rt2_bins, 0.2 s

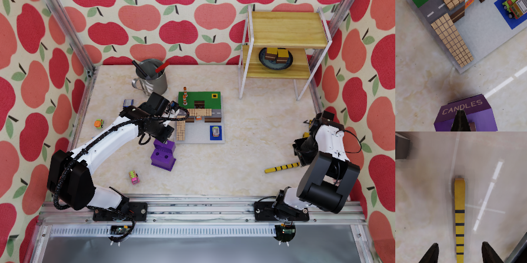R 189 -396 73, -1 0 -100, -98 -21 1, 47. L 273 133 145, 30 -22 -93, -59 -81 0, 0. Camera -177 -2 968, 48 1 -87, 0 -100 -1

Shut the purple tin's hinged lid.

0 128 128 128 128 128 128 124 128 128 128 128 127 128 255
